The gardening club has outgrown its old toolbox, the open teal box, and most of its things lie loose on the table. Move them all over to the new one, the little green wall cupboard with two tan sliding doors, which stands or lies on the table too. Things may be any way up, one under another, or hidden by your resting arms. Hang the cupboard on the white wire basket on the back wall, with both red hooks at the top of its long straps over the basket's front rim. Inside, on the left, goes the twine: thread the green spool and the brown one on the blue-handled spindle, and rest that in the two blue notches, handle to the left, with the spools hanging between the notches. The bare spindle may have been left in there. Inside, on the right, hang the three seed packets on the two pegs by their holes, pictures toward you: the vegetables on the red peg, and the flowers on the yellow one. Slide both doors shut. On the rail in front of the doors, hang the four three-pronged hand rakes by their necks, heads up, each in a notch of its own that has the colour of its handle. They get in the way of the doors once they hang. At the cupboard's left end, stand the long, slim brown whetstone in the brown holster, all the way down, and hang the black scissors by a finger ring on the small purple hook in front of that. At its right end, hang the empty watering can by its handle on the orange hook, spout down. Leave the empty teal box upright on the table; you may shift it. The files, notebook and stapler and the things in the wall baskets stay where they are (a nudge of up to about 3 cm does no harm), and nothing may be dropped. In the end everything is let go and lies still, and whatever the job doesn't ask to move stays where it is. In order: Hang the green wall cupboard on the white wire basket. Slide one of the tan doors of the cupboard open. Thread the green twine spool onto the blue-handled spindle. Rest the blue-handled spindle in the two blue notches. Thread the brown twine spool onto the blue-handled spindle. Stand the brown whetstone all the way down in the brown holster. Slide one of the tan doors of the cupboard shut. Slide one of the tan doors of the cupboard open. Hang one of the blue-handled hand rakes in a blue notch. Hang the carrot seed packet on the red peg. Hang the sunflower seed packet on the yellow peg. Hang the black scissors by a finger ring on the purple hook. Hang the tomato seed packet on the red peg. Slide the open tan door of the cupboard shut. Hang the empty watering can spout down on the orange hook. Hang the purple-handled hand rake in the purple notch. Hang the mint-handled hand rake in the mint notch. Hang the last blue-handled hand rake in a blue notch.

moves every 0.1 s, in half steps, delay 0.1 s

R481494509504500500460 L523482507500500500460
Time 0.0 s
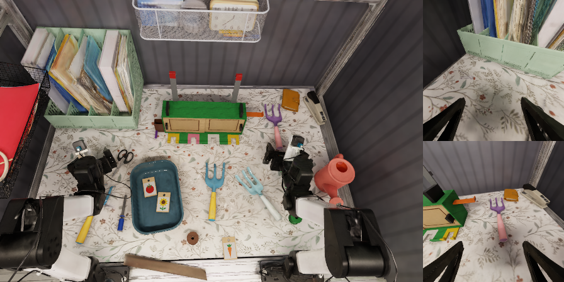C562 R573698355501535594599510495093 L401709348462545581591500543094

R462488519508498497460 L543462516500500500460
R448484526512498496466 L559442525502500501465
R444472535517500496486 L562430532511500500486
R449456544523504497493 L559442529512500503493
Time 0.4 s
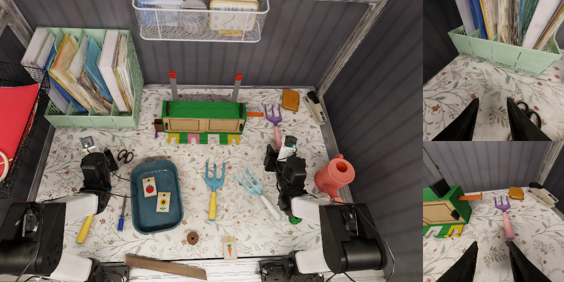C562 R567700355499536593600508498044 L409705350465546582592500539045

R455450546525504497500 L558460522510502502500
R455450546524506499500 L564466524512504503500
R454454544522506498500 L568464530516508502500
R453454541522506498500 L568468535518508503500
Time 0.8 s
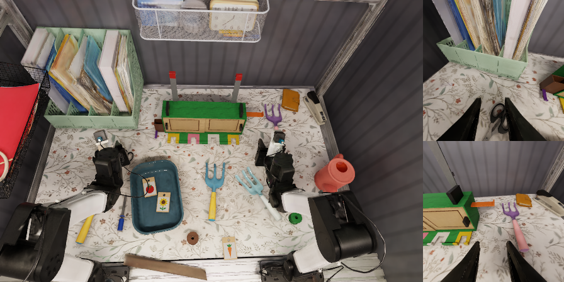C562 R558698361498530596600506500041 L421699354470542586594499533041

R451456540522504498500 L571470538520510504500
R452458538522504498500 L572464541524510504500
R452458538523504497500 L573456543526512504500
R452458536521504496500 L575452544527512503500
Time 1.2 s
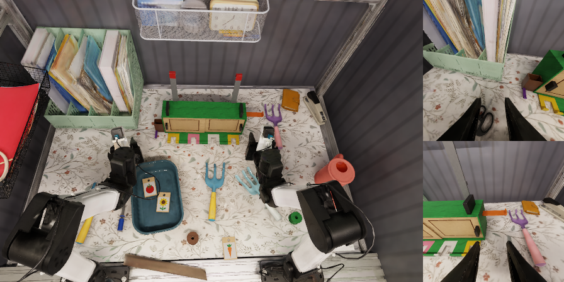C562 R550695365497523597600505502041 L434699358477537590597499525041

R458458534520504498500 L577452545529512503500
R461460531520504498500 L576454542527512503500
R467466527518504499500 L576456540526514504500
R468470524516504498500 L576456540526514504500
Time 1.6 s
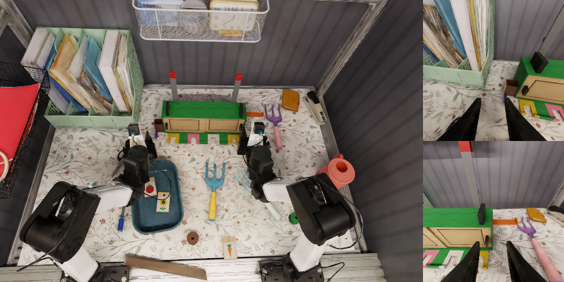C562 R543692370497516599600503502041 L447695364485528595599499516041

R472472521513504499500 L573456539527512503500
R480474518512504498500 L552464530521508502500
R486476514511504500500 L542466524519506501500
R489480511509504499500 L536466522517506501500
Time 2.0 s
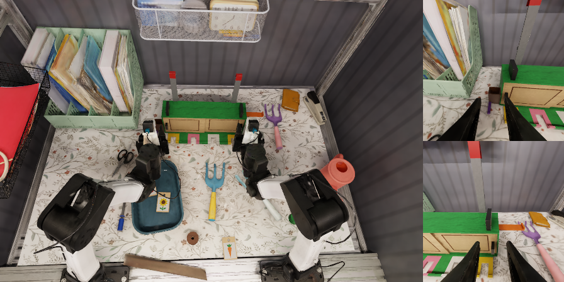C562 R539690372497513599600502502041 L458692368492520598600500508041

R489482511509502499500 L538470522517506501500
R486482512509502499500 L538476518514506502500
R487482510508502501500 L531478515513506501500
R487482510508502501500 L526480515511504500500
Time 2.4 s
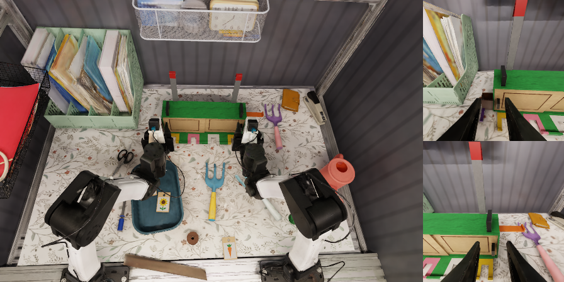C562 R538690372498512599600501502041 L463690370495515599600500505041

R487482510508502501500 L524480514511504500500
R489482511508502501500 L524482514511504500500
R490482509506502500500 L525484513511506500500
R490484509506502500500 L523484512511506500500
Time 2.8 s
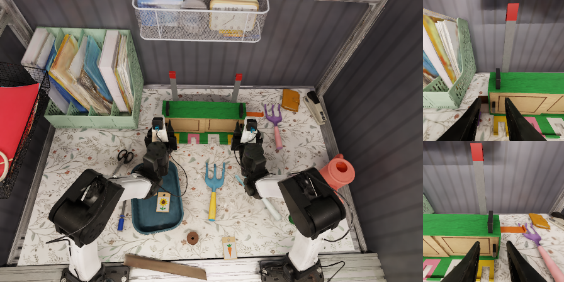C562 R538689373498511599600501502041 L465689372497513599600501503041

R490484509506500500500 L518484510509504499500
R490484509506500500500 L514484508509502499500
R493488506 L512484507507502499500
R495492502 L510486506507502499500
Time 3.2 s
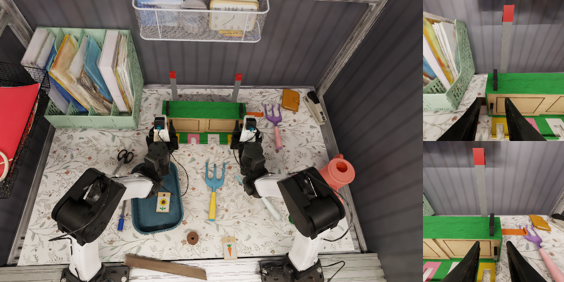C562 R537688373498510600600501502041 L467689372498512599600501502041

L510486506507502499500
L508488506507502499500
L508490506
L506492502
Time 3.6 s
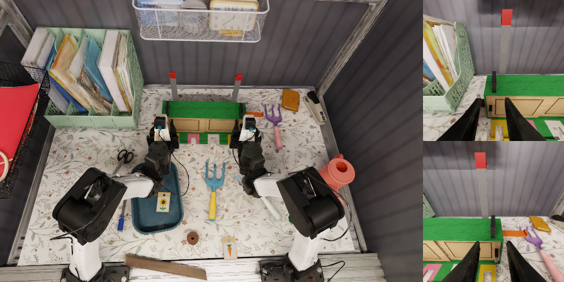C562 R536687374498508600600501501041 L467688373498510599600501502041

L504496502
hold
hold
hold
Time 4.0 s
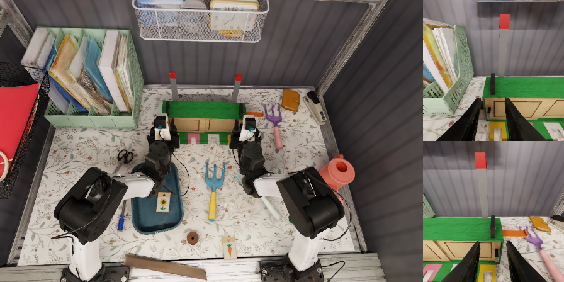C562 R536687374498508600600501501041 L468687373499508600600500501041

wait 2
R502502522500502500500 L497504523
R504504538 L494506541498502499500
R506506542498504499500 L494508545
R509510536 L489514541493500501500
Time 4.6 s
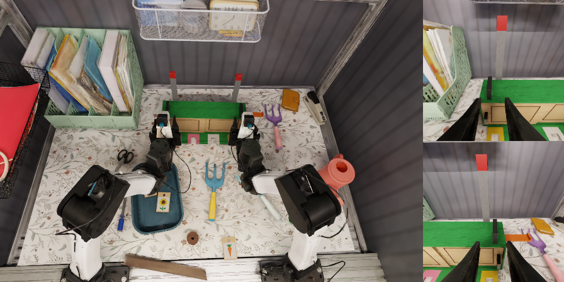C562 R535687376498507600600502501041 L469687375500507600600499500041

R509514530494502498500 L490518535493500501500
R506516528493500497500 L494520530490502502500
R506518522493500497500 L494522524490502502500
R505518519493498497500 L492522518490500502500
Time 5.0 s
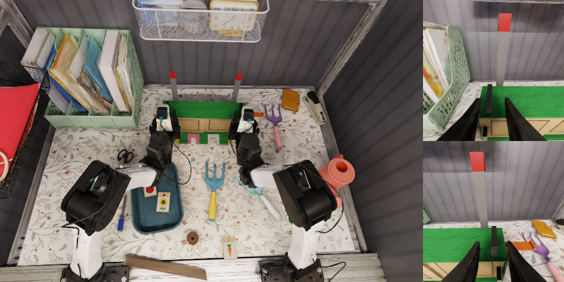C562 R536686382501506600600502499041 L469686382501506600600499499041

R506516518494498498500 L492520518493500501500
R506518518494498498500 L492520518493498501500
R503516519494498498500 L490520520493498501500
R501514518494498498500 L490518520493498501500
